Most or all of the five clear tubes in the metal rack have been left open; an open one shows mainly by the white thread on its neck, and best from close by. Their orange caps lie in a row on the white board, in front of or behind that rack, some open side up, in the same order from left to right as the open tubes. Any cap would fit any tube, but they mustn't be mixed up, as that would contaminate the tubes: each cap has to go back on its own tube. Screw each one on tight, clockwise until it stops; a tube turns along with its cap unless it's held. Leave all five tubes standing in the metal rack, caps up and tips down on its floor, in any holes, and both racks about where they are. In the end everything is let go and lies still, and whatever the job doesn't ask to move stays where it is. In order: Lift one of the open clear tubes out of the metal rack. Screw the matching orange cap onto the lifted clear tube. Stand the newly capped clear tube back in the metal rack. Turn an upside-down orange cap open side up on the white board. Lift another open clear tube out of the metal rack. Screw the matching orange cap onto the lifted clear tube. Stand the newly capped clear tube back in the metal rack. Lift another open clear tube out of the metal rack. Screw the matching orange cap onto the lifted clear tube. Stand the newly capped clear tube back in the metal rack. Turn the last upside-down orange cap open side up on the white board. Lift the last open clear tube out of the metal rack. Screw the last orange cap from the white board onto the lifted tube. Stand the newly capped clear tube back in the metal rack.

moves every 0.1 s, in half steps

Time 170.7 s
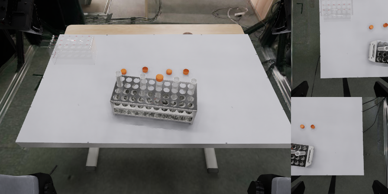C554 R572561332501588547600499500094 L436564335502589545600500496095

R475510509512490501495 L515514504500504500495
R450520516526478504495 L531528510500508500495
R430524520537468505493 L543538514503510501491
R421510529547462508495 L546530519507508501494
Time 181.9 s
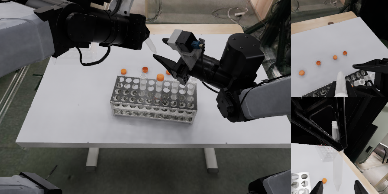C554 R507586349418501557551457574045 L500578351553557563583479449015

R469496518
R454498525500500500493
R454502529498502501493
R472506521497504499494
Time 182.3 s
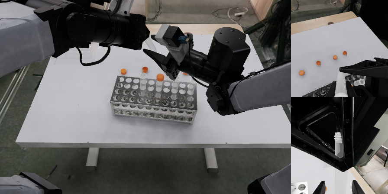C554 R500585352416500555549456575038 L500578351553557563583479449015

R491506515497506499500
R501506508497506499486
R502508505497504499486
R502506504497502499486
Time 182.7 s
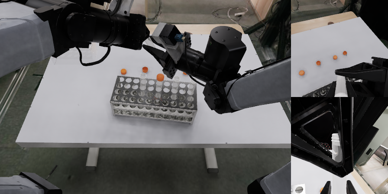C554 R499585353417500556550456574021 L500578351553557563583479449015

R501506502497502499486
R501506502497502499488
R501506502497502499490
R501506502497502499494
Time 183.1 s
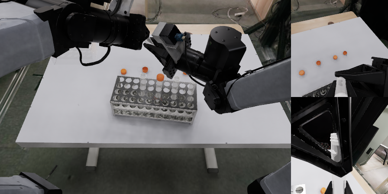C554 R499585354417500556551457575014 L500578351553557563584479449015

R501506502499500498495
R501506502499500498494 L500502500500500500523
R500506500 L500502500500500500523
R500504500 L500502500500502500517
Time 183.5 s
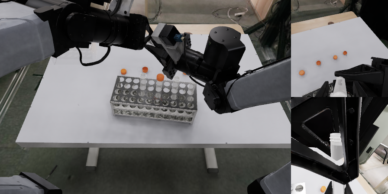C554 R499586354418502557551457574014 L500578351553557563584479449036

hold
R499496498
R499496498
R499496498 L482516479498498501500
R499494498 L467532460494496501500
R499494498 L457540447492496501500
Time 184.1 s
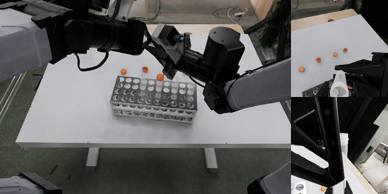C554 R499587354418502557551457575014 L499580349552558562584479449036

R500494500 L454548475486490502500
R500494500 L451558509477484503500
R500496500 L456568524473482503500
L458582529463478505500
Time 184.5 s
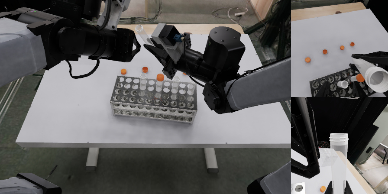C554 R499586354418501557551456574014 L492586349548563561587477456036

L461578530463476505500
L469554525471480504500
L466552526469478505500
L461554530466472506500
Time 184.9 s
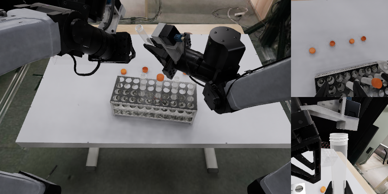C554 R499586354418501557551456574014 L489597353541574554591473468036

L461564539460468509500
L459574536457466511500
L461574530456464513500
L459572527455462516500
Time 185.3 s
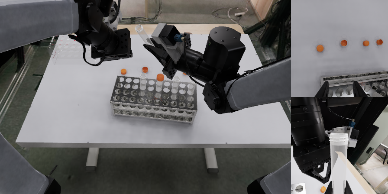C554 R499586354418501557551457574014 L485607363530585543595472488036

L463568525455462516500
L463570521453462518500
L463572516452460519500
L464574514450460520500
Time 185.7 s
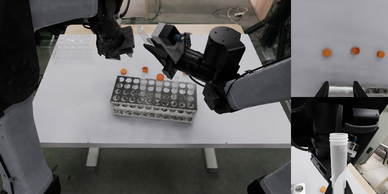C554 R499586354418501557551457574014 L484614370521592532597476505036

L466570508451462522500
L467564499454466520500
L466556489458470519500
L467540475468478516500
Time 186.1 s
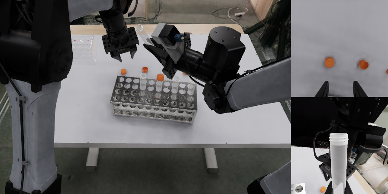C554 R499586354418501557551457574014 L484623377511598517596485524036

L469534474472480515500
L470532476472482515500
L475532487473484514500
L473536484474486516500
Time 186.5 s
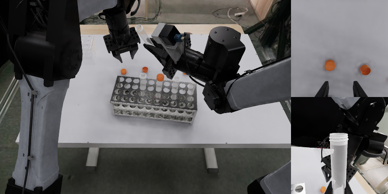C554 R499586354418501557551457574014 L484626378508599511595489530036

L472536477474486516500
L470534476474486516500
L473532479475486513500
L472528477477488512500
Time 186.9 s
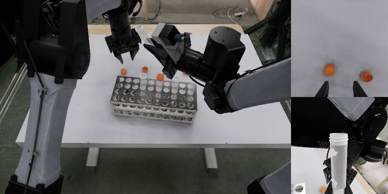C554 R499586354418501557551457574014 L484628380506600506593492535036

L473524473480490513500
L471520469483492512500
L472516471485494511500
L473516475485496511500
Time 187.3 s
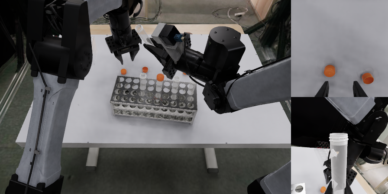C554 R499586354418501557551457574014 L484629380505600504593494536036

L473516473485496511500
L477516477488496508500
L483514486492496506500
L491510489495498504500
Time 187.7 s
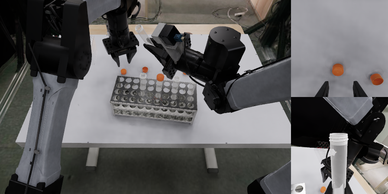C554 R499586354418501557551457574014 L481630378501600500592499538036

L496510491
L499508494
hold
L504500500
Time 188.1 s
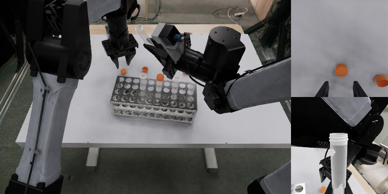C554 R499586354418501557551457574014 L480631376500600499592500539036

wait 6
L502498504
hold
hold
hold
hold
L503512501
L505526502
L504534500
L503534501
L502534499
